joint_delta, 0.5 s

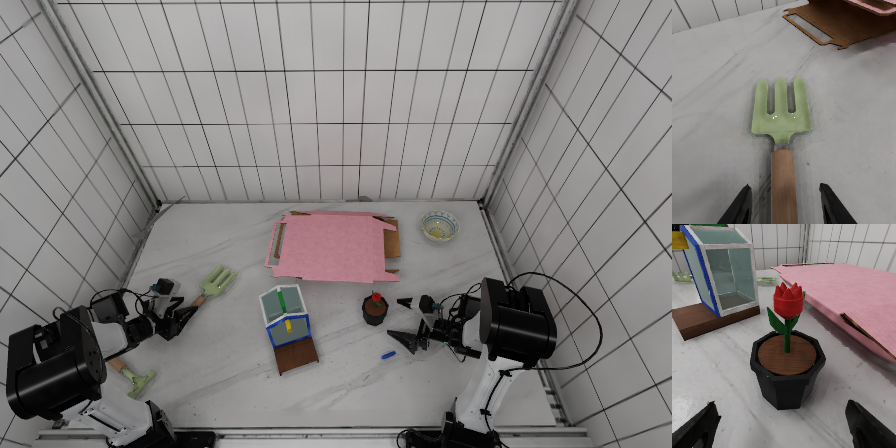R joints -16 109 24 31 -78 -54, 286 -215 50, 39 91 -17, 92 -39 0, 88. L joints 30 93 27 13 50 44, 322 343 49, 74 -44 -51, -51 -86 1, 47. Camera -130 -64 898, 66 1 -75, 0 -100 -1

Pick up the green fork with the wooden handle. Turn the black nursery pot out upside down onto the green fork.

R599632480908556778499 L483589467649475468501
